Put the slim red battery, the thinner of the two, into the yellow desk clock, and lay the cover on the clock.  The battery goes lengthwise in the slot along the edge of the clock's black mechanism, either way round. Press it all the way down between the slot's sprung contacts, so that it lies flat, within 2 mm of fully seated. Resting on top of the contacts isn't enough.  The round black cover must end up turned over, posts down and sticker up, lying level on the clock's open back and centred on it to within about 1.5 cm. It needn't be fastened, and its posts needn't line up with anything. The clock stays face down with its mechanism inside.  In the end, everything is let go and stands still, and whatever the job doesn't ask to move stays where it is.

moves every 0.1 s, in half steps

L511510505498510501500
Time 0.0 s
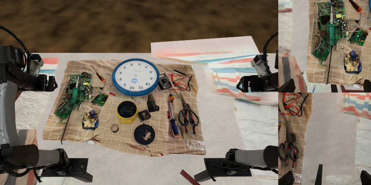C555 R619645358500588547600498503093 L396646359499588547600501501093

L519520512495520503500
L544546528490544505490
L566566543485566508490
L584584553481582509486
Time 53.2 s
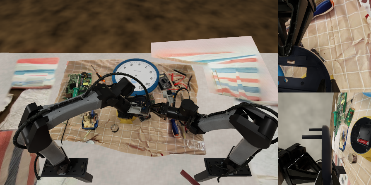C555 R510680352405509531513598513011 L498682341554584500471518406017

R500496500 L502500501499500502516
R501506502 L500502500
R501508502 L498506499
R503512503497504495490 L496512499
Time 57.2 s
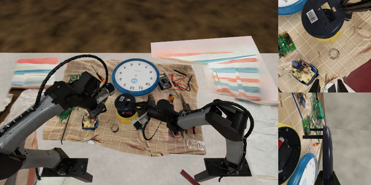C555 R489688360412517544485401508011 L458668342532591526565499424025

R516554503493506483490 L498506499
R515554505493508483490 L498506499
R515554505493508483490 L498506499
R516554503493506483490 L498506499
R516554503493506483490 L498506499
R516554503493506483490 L498506499
R516554503493506483490 L498506499
R500500500500500500490 L500500500500500500500
R500500500
hold
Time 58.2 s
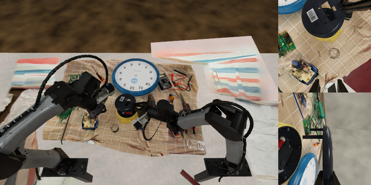C555 R489688360412517544485401507011 L458668342532591526565499424025

hold
R504516501497502495490
R511540503493506488490
R515554505491508483490
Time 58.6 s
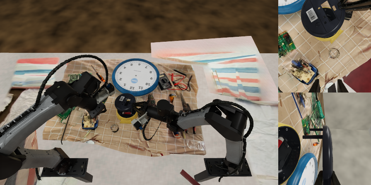C555 R489688360412517545485401507011 L458668342532591526565499424025

R516552503491506483490
R514546502492504485490
R510536501493504488490
R510530501495504490490
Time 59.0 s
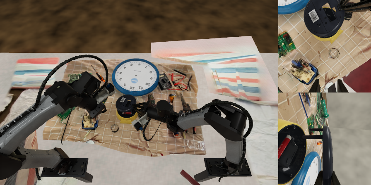C555 R490691360413520545482402509011 L458668342532591526565499424025

R510528501495504490490
R508526500495504490490
R508526500494502492490
R508526500496502493490
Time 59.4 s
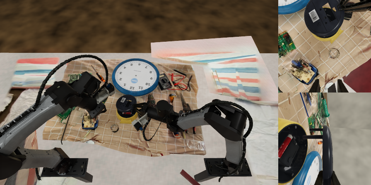C555 R490692360413521545481402509011 L458668342532591526565499424025

R506524500496502493490
R508524500496502493490
R506522500496502493490
R506522500496502493490
R506522500496502493490
R506522500496502493490
R506522500496502493490
R506520500496502493490
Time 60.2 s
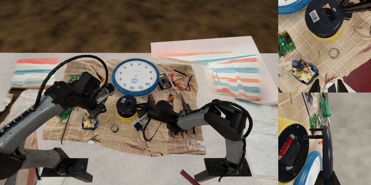C555 R491693360414522545480403510011 L458668342532591526565499424025

R506518500497502495490
R504512501
R502508501
hold
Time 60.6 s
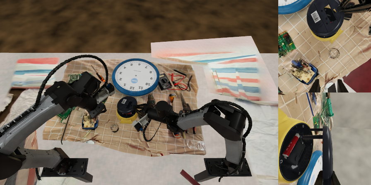C555 R491695360414524546479403511011 L458668342532591526565499424025

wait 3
R500504500
R498508499
R496520499
R492526498
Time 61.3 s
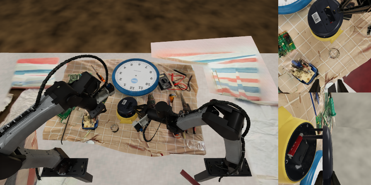C555 R491698360415526546477403512011 L458668342532591526565499424025

R490524497
R489518497
R490504499503500505490
R494500500
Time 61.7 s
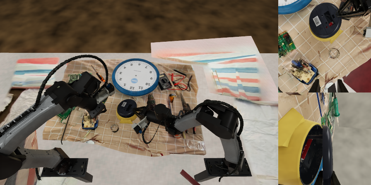C555 R490702360415526546477403512011 L458668342532591526565499424025

R494500500
R494502498
R496500499
R496500499
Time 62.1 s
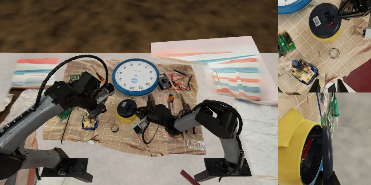C555 R490702360415525546477403511011 L458668342532591526565499424025

R496500499
R496500499
R496500499
hold
hold
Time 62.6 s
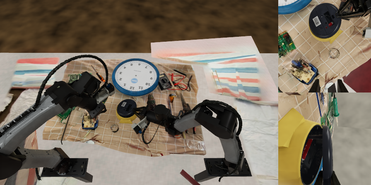C555 R490702360415525546478403511011 L458668342532591526565499424025

hold
hold
R498500499499500502514
R498502499
R500504500499500502508
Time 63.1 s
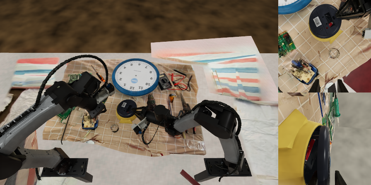C555 R490704359415526546477403512023 L458668342532591526565499424025

R502500501
R501498502501500502504
R504498501
R513494498
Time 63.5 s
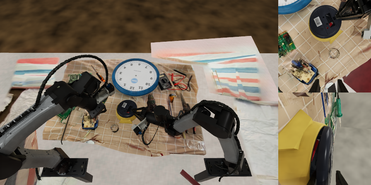C555 R490705359415527546476404512026 L458668342532591526565499424025

R521490492
R531488487
R538482484
R546468480499500498500
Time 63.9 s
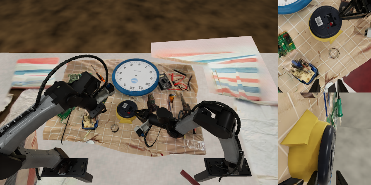C555 R494707357415528546476404513026 L458668342532591526565499424025

R548450479497500495500
R550408480495500490514
R557388478491500483514
R560400474487500475515
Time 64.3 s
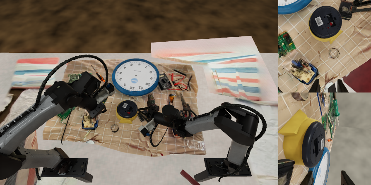C555 R500692353416531545473405514041 L458668342532591526565499424025

R563430471483500468508
R553478476483500466506
R543500484485498468500
R532510491490500478500
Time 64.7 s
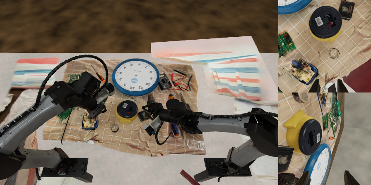C555 R506686349421543543462410521049 L458668342532591526565499424025

R523502494494500486500
R517488499
R511476503
R508468507
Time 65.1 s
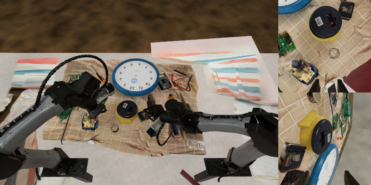C555 R508690348424550541456414524049 L458668342532591526565499424025

R506464506505500506500
R505462506506500506500
R505462506506500506500
R505462506506500506500
R506462508506500506500
R506462508506500506500
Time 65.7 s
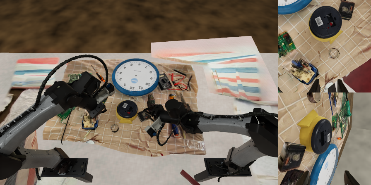C555 R508689348423550541456413524049 L458668342532591526565499424025

R504466507505500506500
R503476505
R503480505
R503480505
R503480505
R503480505
R503480505
R503480505
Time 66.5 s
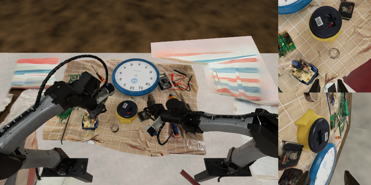C555 R508687349423549542457413523049 L458668342532591526565499424025

R501482502
R500486500
R501494498
hold
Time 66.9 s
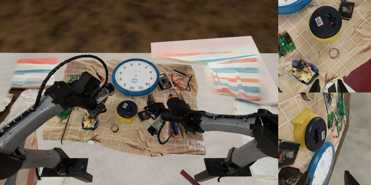C555 R508685349423547542458412522049 L458668342532591526565499424025

hold
hold
hold
hold
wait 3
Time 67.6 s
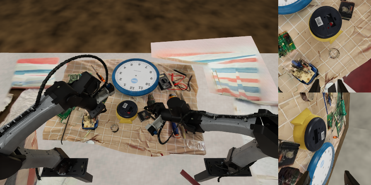C555 R508685349422547542458412522049 L458668342532591526565499424025

hold
hold
hold
hold
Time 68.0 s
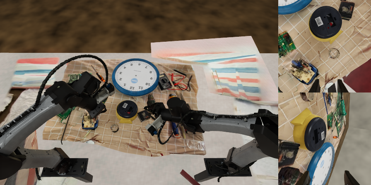C555 R508685349422547542458412522049 L458668342532591526565499424025

done
